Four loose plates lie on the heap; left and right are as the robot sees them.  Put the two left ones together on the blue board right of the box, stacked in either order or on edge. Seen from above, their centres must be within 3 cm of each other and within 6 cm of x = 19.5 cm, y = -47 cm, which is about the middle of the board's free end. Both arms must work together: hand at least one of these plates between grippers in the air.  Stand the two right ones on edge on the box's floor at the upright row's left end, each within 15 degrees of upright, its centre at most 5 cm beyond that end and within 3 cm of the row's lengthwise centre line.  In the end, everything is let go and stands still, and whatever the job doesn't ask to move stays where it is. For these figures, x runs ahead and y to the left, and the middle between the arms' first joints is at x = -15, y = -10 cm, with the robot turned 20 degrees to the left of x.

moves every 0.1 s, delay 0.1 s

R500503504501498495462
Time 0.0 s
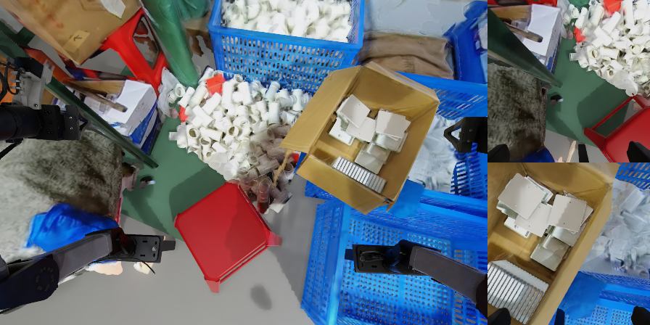C571 R615621313504587549600497497092 L393620320500586551600503495092

R500507508503496491462
R497519519504491483480
R495525528505487477500
R494536539505483471500
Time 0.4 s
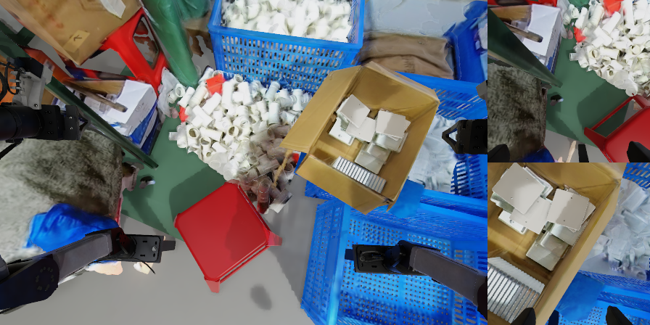C571 R613628315506588546600491504054 L393620320500586551600503495092

R497544549505482467500
R500545550507481465500
R502543552508481464500
R504541550510480464500
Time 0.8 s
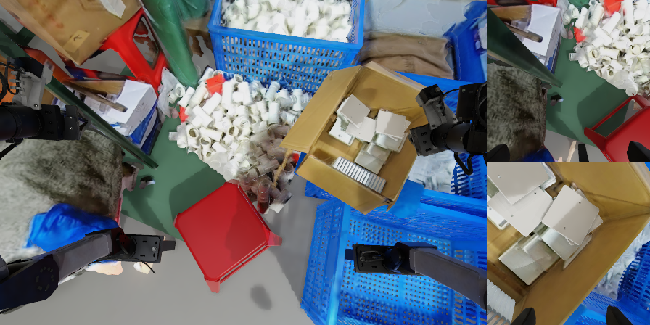C571 R608647324519586547590466527054 L393620320500586551600503495092

R504539549511480464500
R505537546511480466500
R505532544511481467500
R505522539512483471500
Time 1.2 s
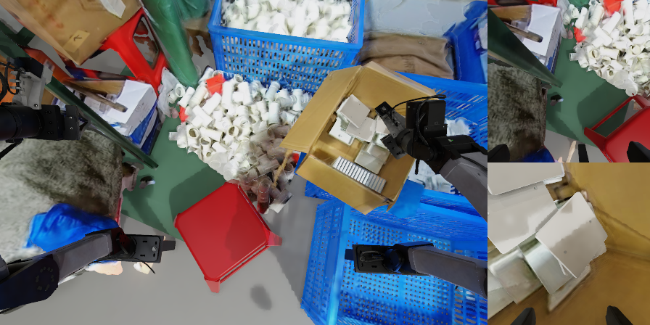C571 R608667334533578553567441545054 L393620320500586551600503495092

R504514535512485474500
R503503530512487478500
R503497526511490481500
R503491520510493486500
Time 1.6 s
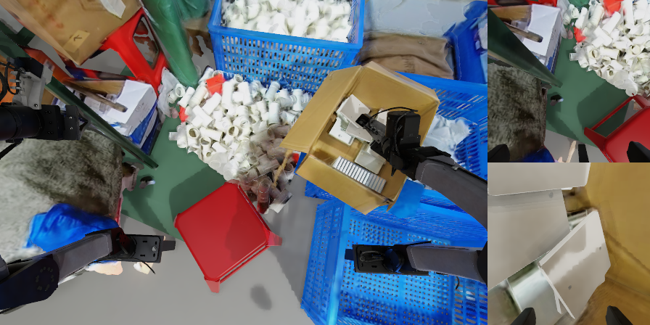C571 R608678340539567563543426552054 L393620320500586551600503495092

R503488516509495489500
R503488511507498493500
R502490508506499495500
R502494505504500496500
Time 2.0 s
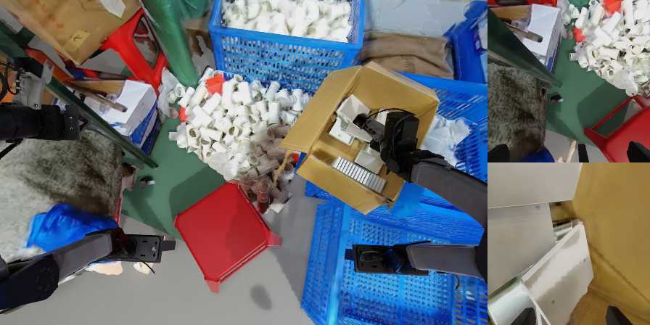C571 R609676344540560569534420550054 L393620320500586551600503495092

R502496503503501497500
R501496503502501499500
R500497504501501500500
R500497503
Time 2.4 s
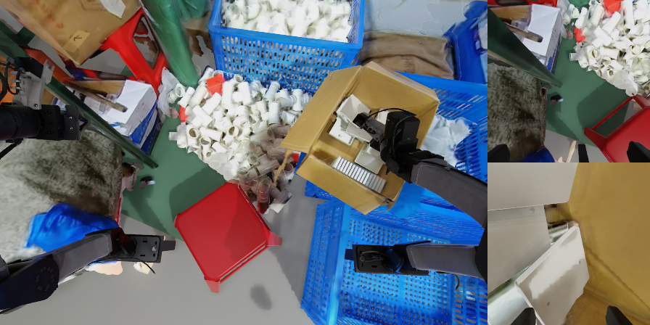C571 R609676344540559570533419549054 L393620320500586551600503495092

R500497503
R500497503
R500497503
R500497503
R500497503
R500497503
R500496503
R500497502
R501498501
hold
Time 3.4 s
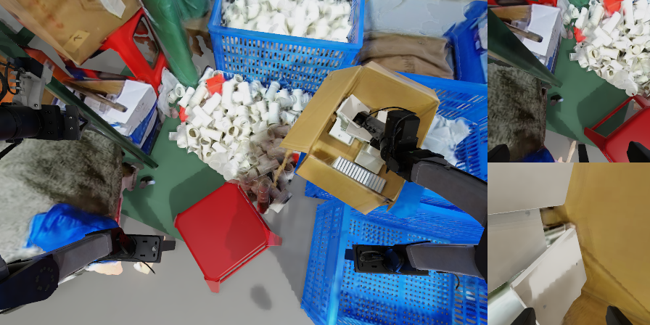C571 R609675345540559570533419549054 L393620320500586551600503495092

hold
R499504500499500500500
R497508499497499500500
R497513499496499499500
R498516498495499499500
R499517498495500499500
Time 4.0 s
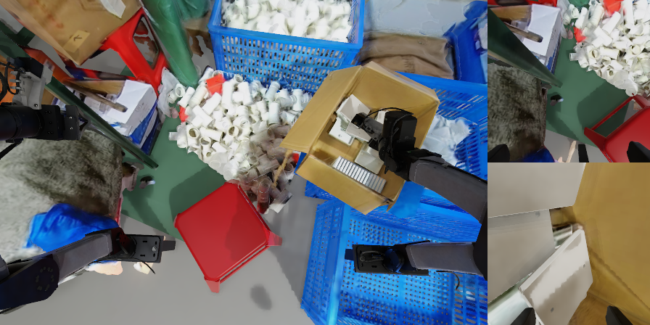C571 R608678345540561569532420551054 L393620320500586551600503495092

R499516498495500499500
R500512498496500499500
R500508499
R503500503500501500500
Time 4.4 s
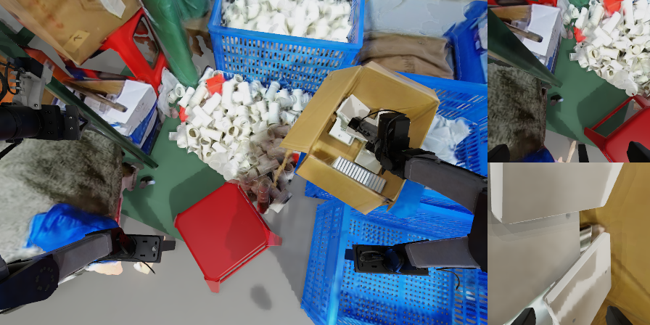C571 R608683344541564565532423556054 L393620320500586551600503495092

R506495507502502500500
R508494510502503500500
R509497511501503500500
R511500509500503500500
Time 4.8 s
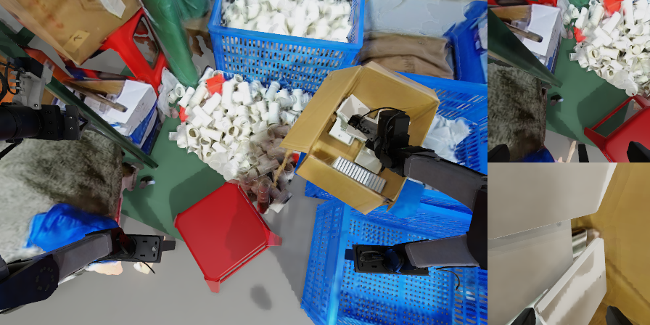C571 R608682347541563566532422554054 L393620320500586551600503495092

R513501507500504500500
R513489506504504499500
R511476507508503497500
R512473507509503496500
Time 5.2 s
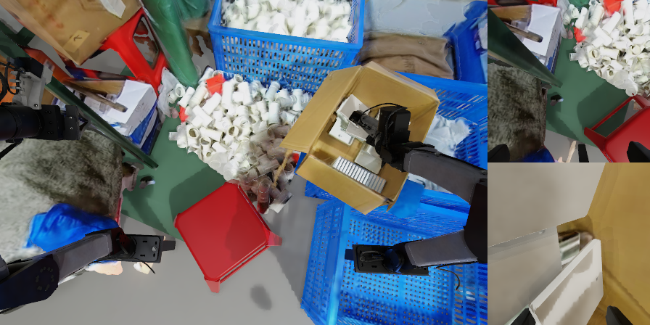C571 R609682349542563566533422554054 L393620320500586551600503495092

R513470508510503496500
R512466510511502495460
R512462510512502495460
R509466506511501495464
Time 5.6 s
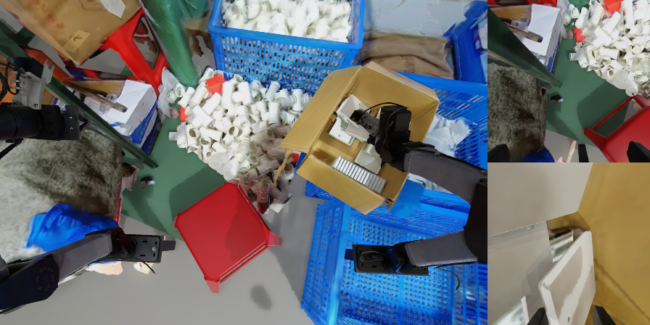C571 R610681349544561566531421552035 L393620320500586551600503495092

R506471501510500495484
R505474499509500496491
R505476498508500496491
R505475499505500497491
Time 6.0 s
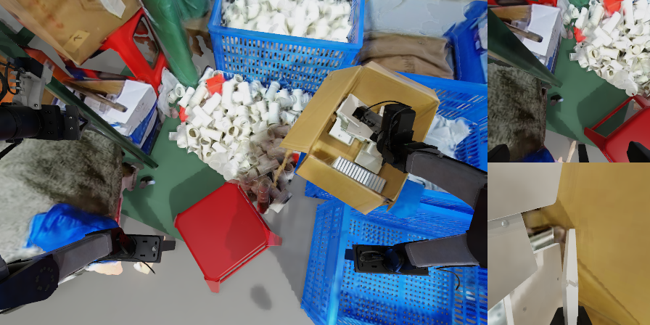C571 R611676350546556569529417548009 L393620320500586551600503495092

R504473500503500498491
R504470499504501499491
R503467498504502499491
R501469496505504503491
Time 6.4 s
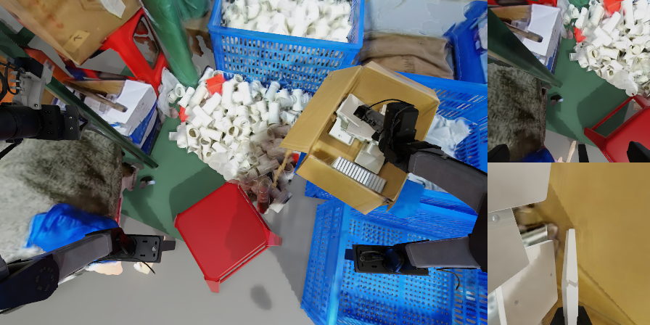C571 R611673350547555569528417548009 L393620320500586551600503495092

R499472495504507506491
R486472491502512518491
R474472486500516528491
R464475476495525534491
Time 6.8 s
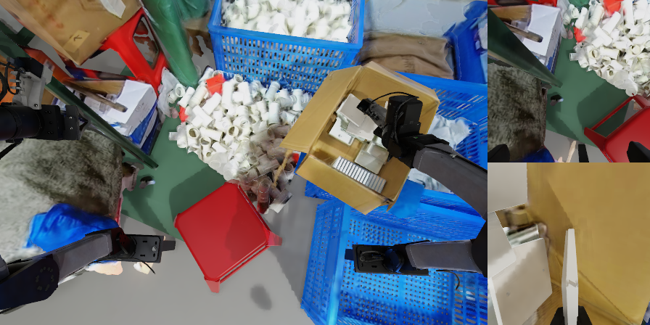C571 R609667351546558567538419545009 L393620320500586551600503495092

R460485465489532536491
R458488456484537537491
R459496448479540537491
R460500441475542536491
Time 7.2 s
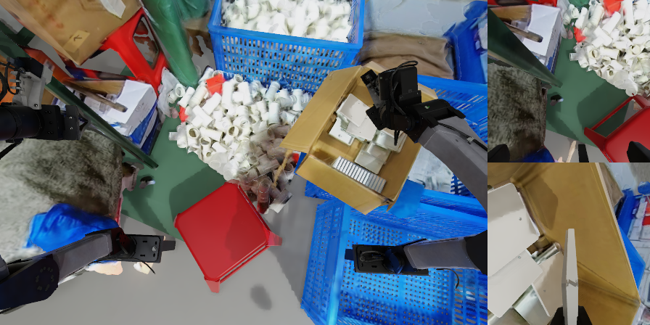C571 R595653349539573556573439529009 L393620320500586551600503495092

R460496438475543536491
R457499438475543535491
R456503438475542535491
R457510436475539533491
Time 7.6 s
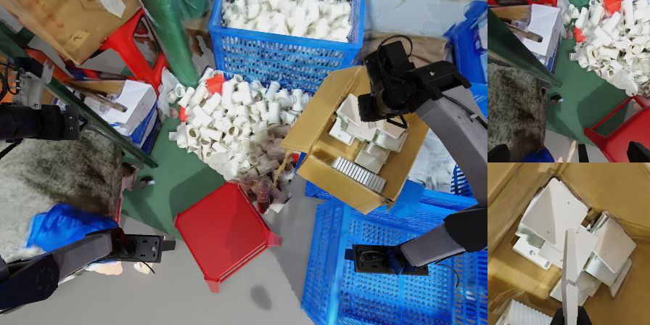C571 R580647341524591533596474503009 L393620320500586551600503495092

R459513436476537532491
R460515448480532530491
R460516459484529528491
R466511466488524524491
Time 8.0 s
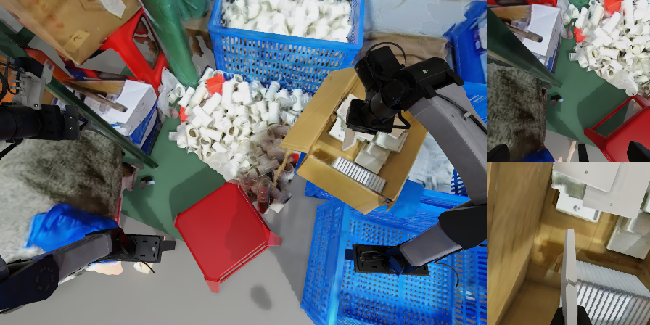C571 R568652328503599511596500472009 L393620320500586551600503495092

R470504473492520521491
R476497480496514517491
R482495484497510514491
R488495487498506510491
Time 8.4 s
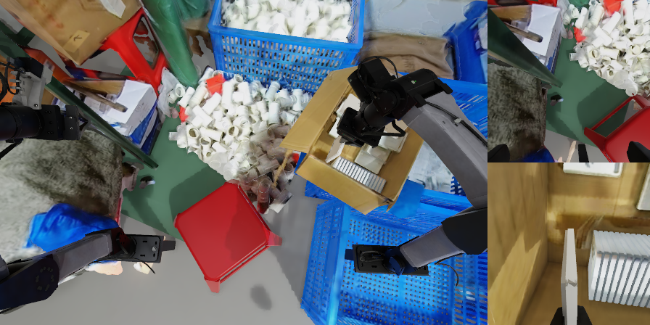C571 R561656323490599504588511453009 L393620320500586551600503495092

R492495488498503507491
R495494488499501505491
R496494488499500505491
R500497490497499502491
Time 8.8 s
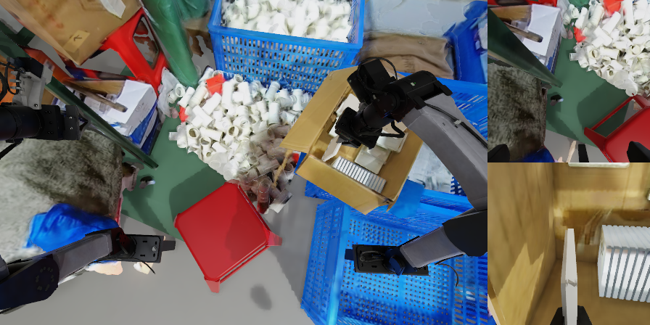C571 R559656323487599504585514449009 L393620320500586551600503495092

R504501491496499500491
R504500491496499500491
R503500492497499500491
R502500492497499501491
R502500492497499501491
R502500492497499501491
R502500492497499501491
R502500492497499501491
R501500492497499501491
R501500492497499500491
R501500492497499500491
R502500492497499500491
R502500492497499501491
R502500492497499501491
R502500492497499501491
R502500492497499500491
R502500492497499500491
R502500492497499501491
R502500492497499501491
R501500492497499501491
R501500492497499500491
R502500492497499500491
R502500492497499500491
R502500492497499501491
R502500492497499501491
R502500492497499501491
R503501494500500498491
R504502496504500496491
R505513492504500495491
R506521490504500494491
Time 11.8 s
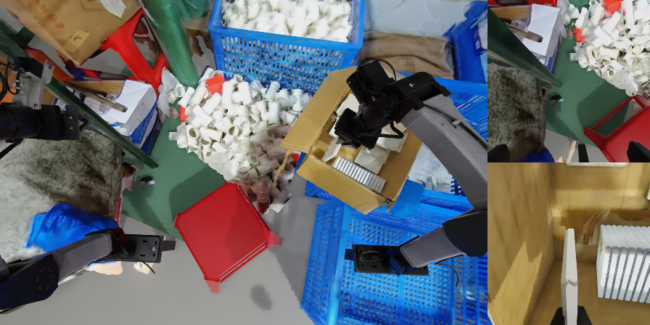C571 R560658322488599503585512449009 L393620320500586551600503495092

R505526491505501494491
R504528495505501495491
R507535499504501496491
R509541503502500496491
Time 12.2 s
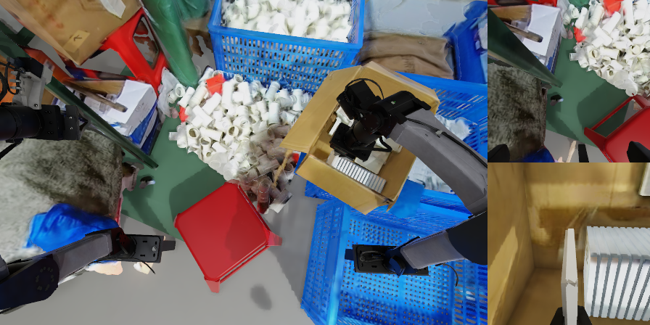C571 R561668317494600502586506450009 L393620320500586551600503495092

R509532504502500497491
R507523505503500498491
R505518504
R505517502501500498491
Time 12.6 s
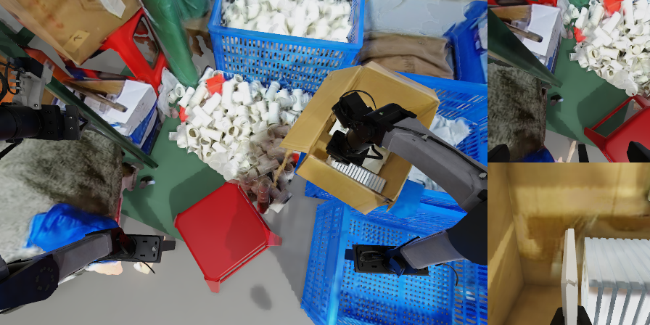C571 R562677317495600503586506450009 L393620320500586551600503495092

R506512501
R506509501
R507508500
R507508499
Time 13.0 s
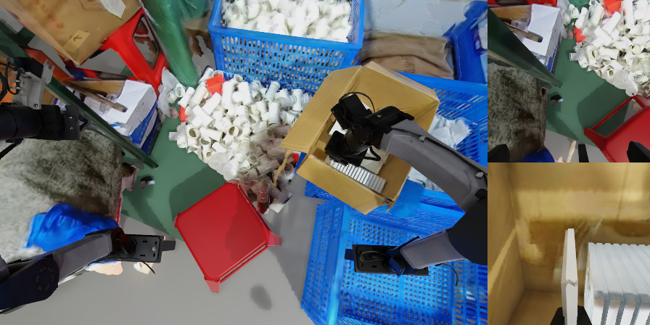C571 R561678318494600505586507450009 L393620320500586551600503495092

R507508498
R507508498
R504505498499500499491
R500502498499500501491
R500502498
R501502498
R501502498
R500502498
R500502498
R500502498
R501502498
R500502498
R501502498
R501502498
R501502498
R501502498
R501502498
R501502498
R501502498
R501502499
hold
R501501499
R501501498
R501501498
R501501499
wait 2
R500500500500500500514
R500500500500500500506
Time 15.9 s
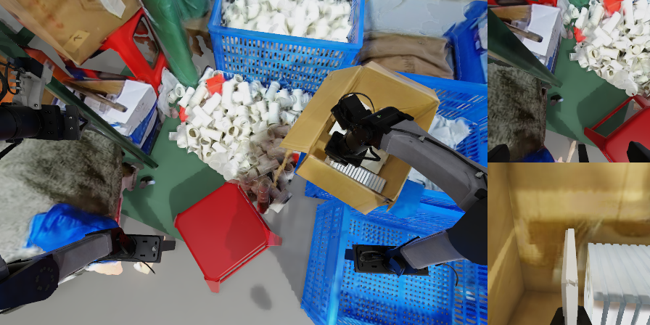C571 R562679318495600505586507450009 L393620320500586551600503495092

hold
hold
R501493501502501501500
R503487503504501502500
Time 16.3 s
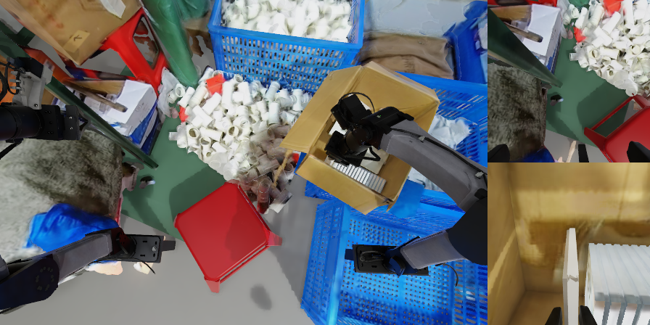C571 R561679318494600505586507450015 L393620320500586551600503495092

R503483504505501503500
R504479504507502503500
R504475504508502504500
R503473504508501504500
R507468503507498503500
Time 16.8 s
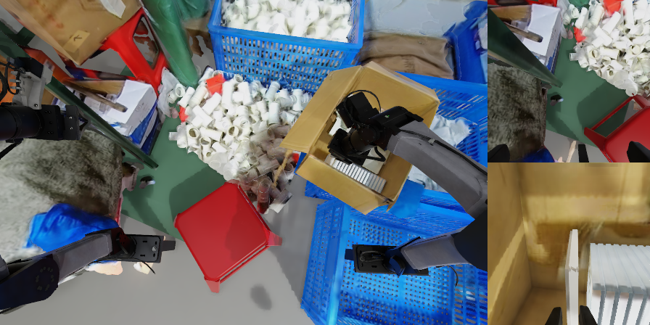C571 R562674319492599510585512449015 L393620320500586551600503495092

R510463503506494501500
R516470515513481501500
R521479527520470502500
R526486537525461501540
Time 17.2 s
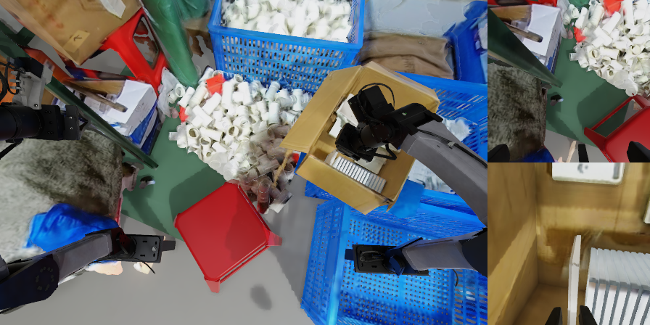C571 R566668322489598516589517457015 L393620320500586551600503495092

R526490544529455500540
R521497551530451500540
R518504554531448500538
R515498561535448499528
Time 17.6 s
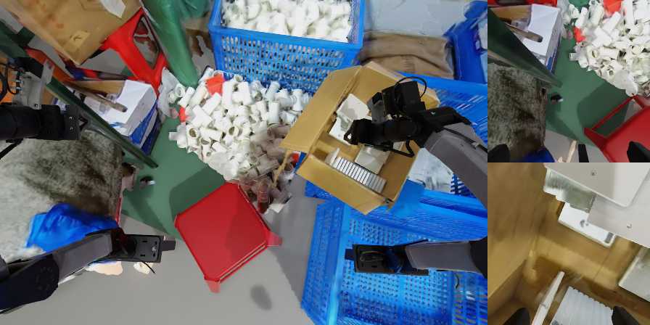C571 R577669332480593530597523494072 L393620320500586551600503495092

R513495566537447499510
R510498562536449499500
R508498559536451499500
R504495554534456500500
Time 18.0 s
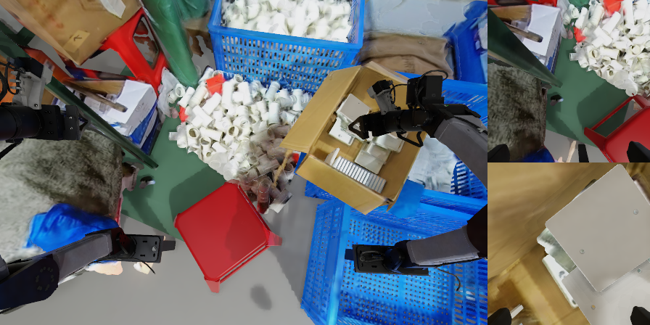C571 R586674347464584540589519541091 L393620320500586551600503495092

R502494548532460501500
R499494533524467502500
R496497519517473503500
R494493511513480503500
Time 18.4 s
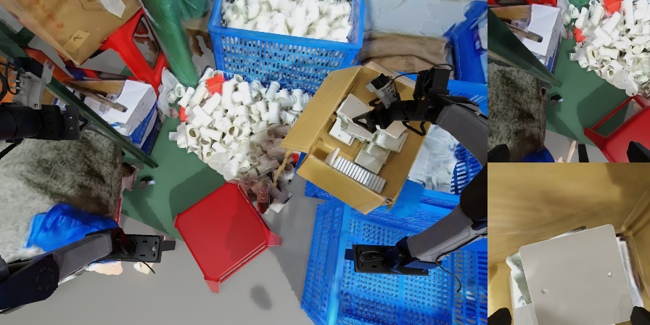C571 R589677359449575542570507571091 L393620320500586551600503495092

R493491507510485503500
R494491505506490503500
R496492504504493503500
R497495503502496503500
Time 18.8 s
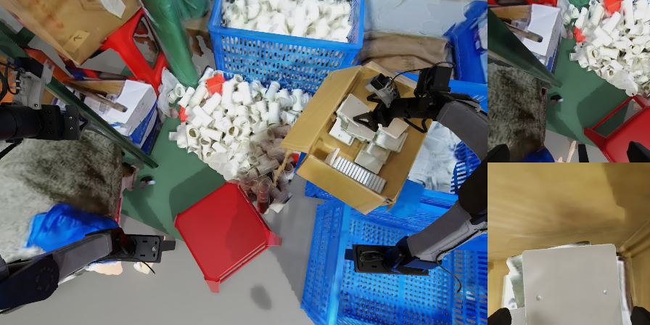C571 R588675361444571542560500580091 L393620320500586551600503495092

R497498502500497503500
R497501502500498502500
R498503504501499501500
R498503504
R498503504
R498503504
R498503504
R498503504
R498502503
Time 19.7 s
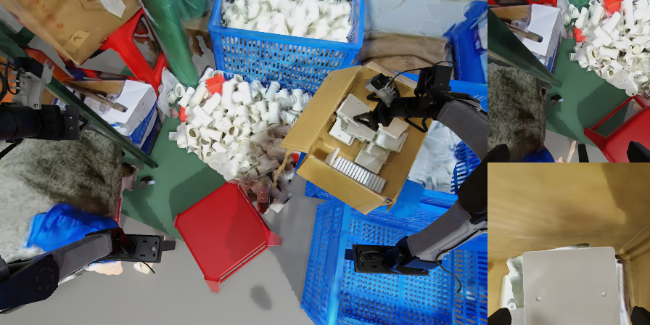C571 R588675361443571542559499581091 L393620320500586551600503495092

R498501503
R498498502
R497498502
R497498501
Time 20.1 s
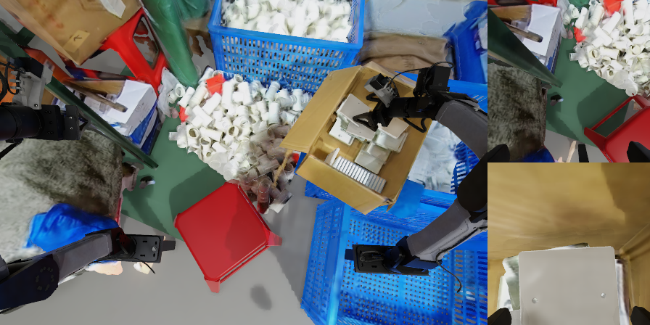C571 R588676361443571542559499581091 L393620320500586551600503495092

R498498501
R498498501
R497498501
R497498501
R497498501
R498498501
R498498501
R498498501
R498498501
R498498501
R498498501
R498498501
R498498501
R499498501
hold
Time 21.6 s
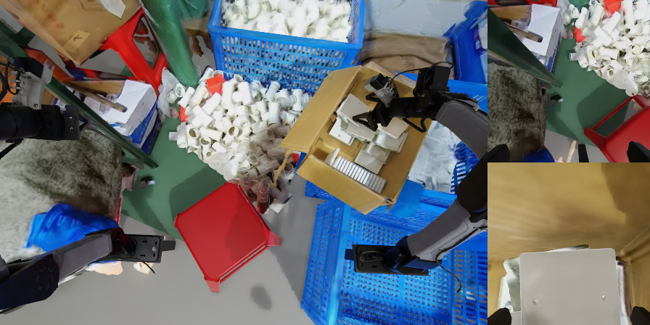C571 R588676361443570542559500581091 L393620320500586551600503495092

R503501501500500500500
R506503501499501500500
R506506500
R506508500498502500500
R505511500497501500500
R504516499496501500500
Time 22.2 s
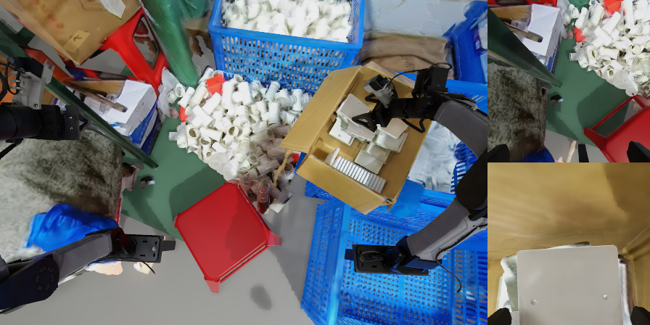C571 R588678361442571541559501581091 L393620320500586551600503495092

R504519498495501501500
R504519498495501501500
R504515498496501500500
R504511498497501500500
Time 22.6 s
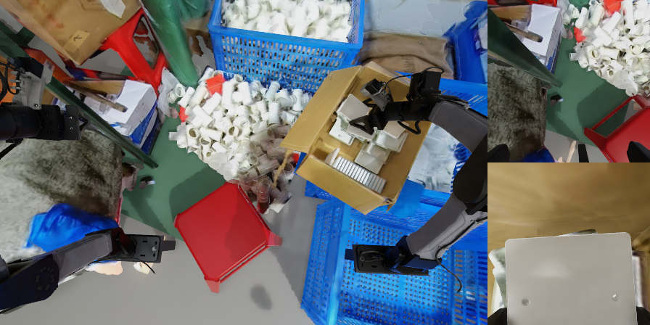C571 R588684360442572537559506581091 L393620320500586551600503495092

R504505499
R504502500
R504502500
R504502500
R503501499
R502500499
R502500499
R502501499
R502501499
R502501499
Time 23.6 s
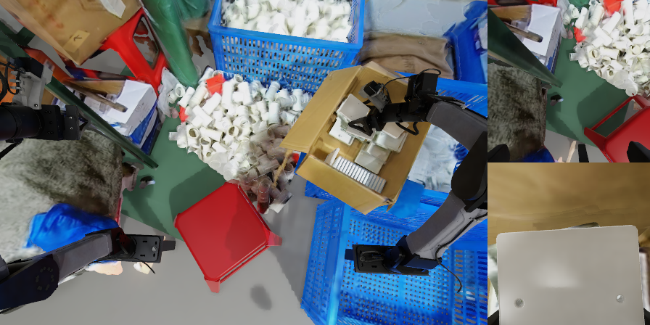C571 R588686360442573536559507581091 L393620320500586551600503495092

R502501499
R502500498
R502501498
R502501499
R502501498
R502501498
R502501498
R502501498
R502501498
R502501498
R502501499
R502501498
R501501499
R501501498
R501501498
R501501498
R501501499
R502501499
R502500499
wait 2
R501499500500500500479 L511501500498501496463
R500498500500500500479 L523503500496502492463
R500485499501500500484 L546500508498504485479
R500473499502500500484 L564496515500505480500
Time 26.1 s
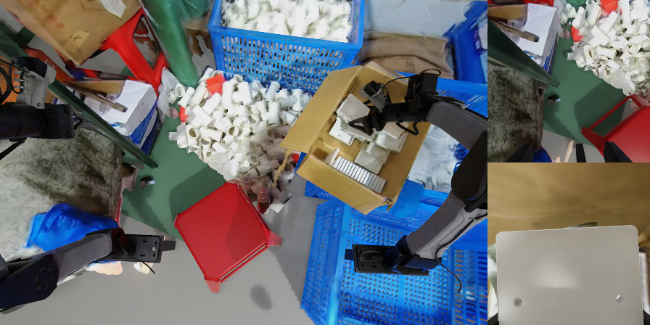C571 R588686360442573536559507581087 L396620321503587550600500493056

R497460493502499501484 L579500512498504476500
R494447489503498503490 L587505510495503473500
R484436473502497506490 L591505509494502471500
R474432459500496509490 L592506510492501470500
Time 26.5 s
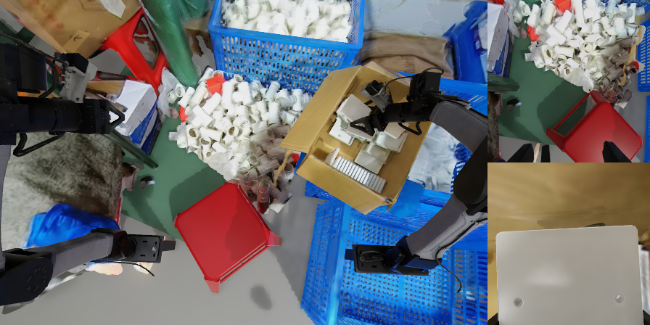C571 R587682358441573535559508581087 L421622323525586545597479484055

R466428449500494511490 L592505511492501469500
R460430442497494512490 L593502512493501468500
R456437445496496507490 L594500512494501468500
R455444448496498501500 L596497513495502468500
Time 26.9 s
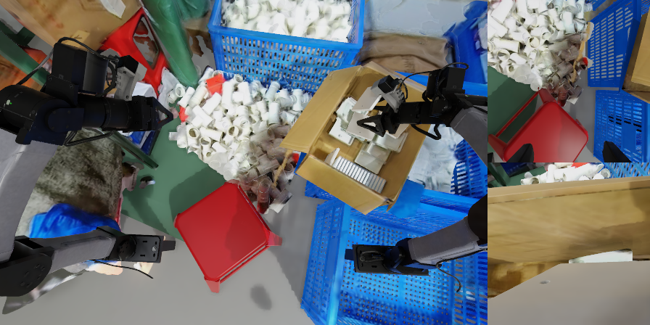C571 R581661347435567536556509583071 L448625324549579536587454483055

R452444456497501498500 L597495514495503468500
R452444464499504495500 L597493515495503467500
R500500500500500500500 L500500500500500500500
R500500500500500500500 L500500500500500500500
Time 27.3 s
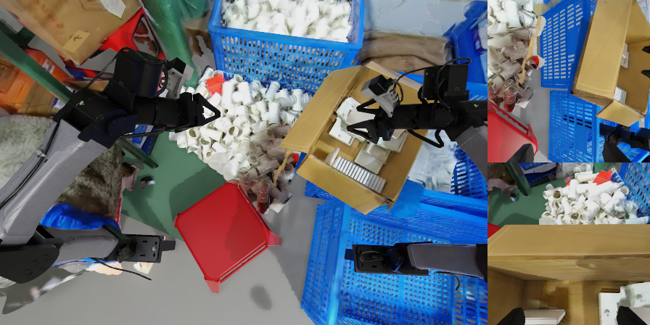C571 R565645335433566534551508586070 L475628326569567528572433484055

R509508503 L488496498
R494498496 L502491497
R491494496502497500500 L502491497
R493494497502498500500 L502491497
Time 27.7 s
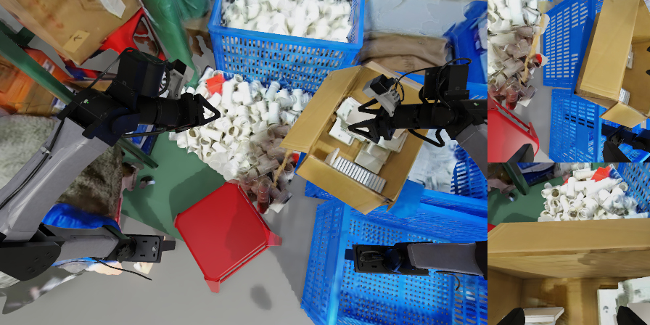C571 R568648336434567534554511584070 L473630327567569528574434487055

R494494497 L502491497
R494494497 L502491497
R499500503502498498500 L502491497
R513516519503499493500 L502491497
R534539539502500487500 L501491498
R555563555502501481500 L500491499
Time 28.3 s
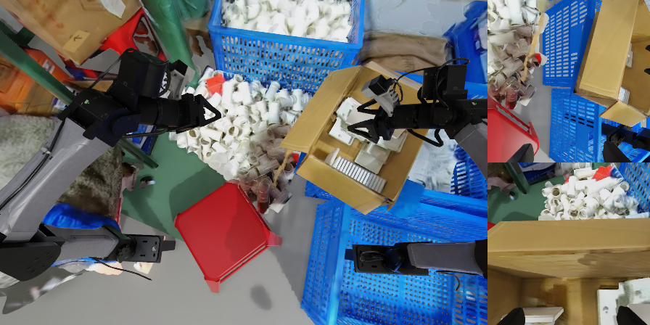C571 R569650338434568532553510584070 L473630327567569528574434486055

R573575560502502477500 L500491499
R573570549504500477500 L500492499
R556548535505497481500 L500492499
R533521522507496487500 L500491499
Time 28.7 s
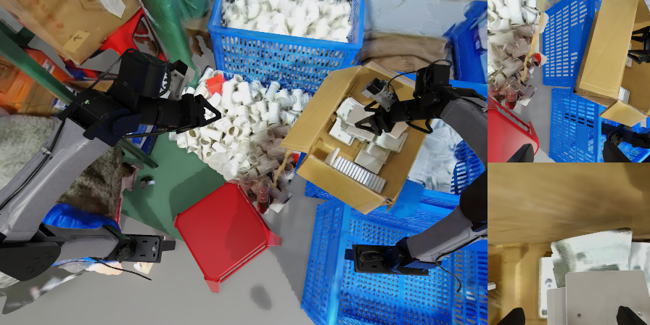C571 R587675352447580530557507582070 L473630327567569528574434486055

R516503515507496491500 L500491499
R508495511506497494500 L500491499
R507495509504498495500 L500492499
R506496508503499496500 L500492499
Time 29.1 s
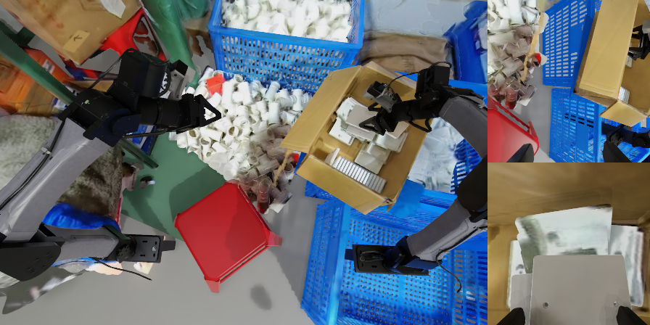C571 R592679355451582531555501584070 L473630327567569528574434486055

R506497507503500496500 L500492499
R506498506502500496500 L500492499
R506498506502500496500 L500492499
R505498505502500497500 L500493500
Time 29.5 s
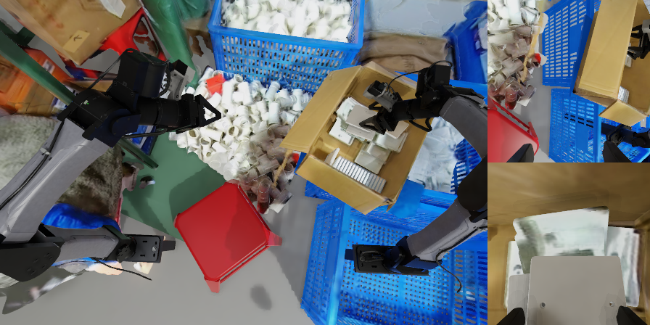C571 R592679355452582532554500584070 L473630326567569528574434486055

R505498505502500497500 L500494500
R505498505502500497500 L500495500
R505498505502500497500 L500495500
R505498505502500497500 L500495500
R505498505502500497500 L500496500
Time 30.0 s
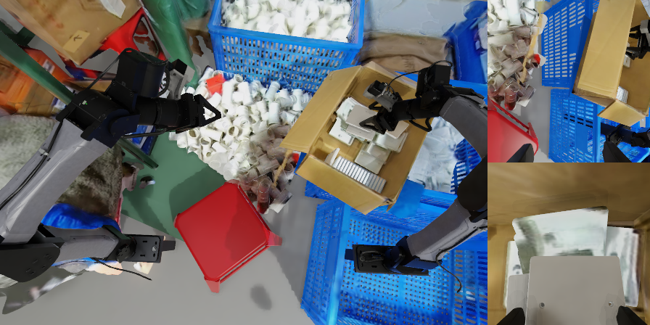C571 R592679355452582532554499584070 L473629326567568528573434485055

R505498505502500497500 L500497500
R504498504
R503498504
R502498502
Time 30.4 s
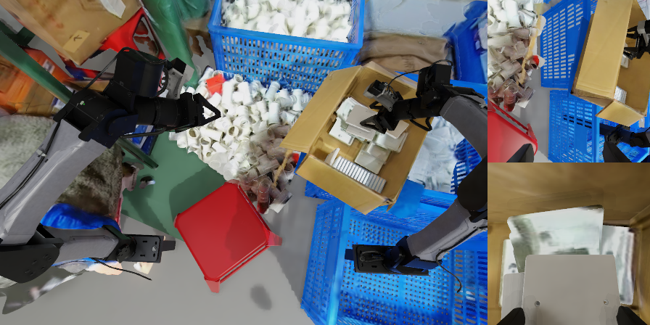C571 R593679356453582533554497584070 L473628326568568529573434485055

R502498502
R502498502
R502498502
R501498502
R502498502
R501498502
R501498502
R501499502
R501499501
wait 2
R501500501500500500521
R500500500500500500521
